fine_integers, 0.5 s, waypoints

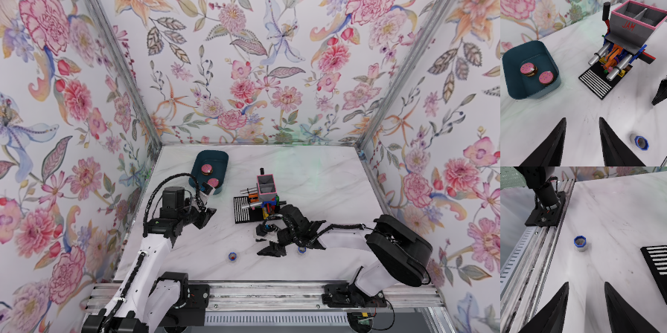R 152 24 67, -11 80 -58, 99 6 -11, 49. L 262 216 166, 61 -46 -65, -61 -79 -2, 47. Camera -124 71 882, 63 -1 -77, 0 -100 1
15172,2449,6739,-16162,-16221,-7074,4859,26192,21632,16564,24947,-8713,11612,4674

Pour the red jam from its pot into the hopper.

14554,6252,5497,-14327,-16996,-7832,4908,26678,24011,18177,23987,-8836,12165,4684
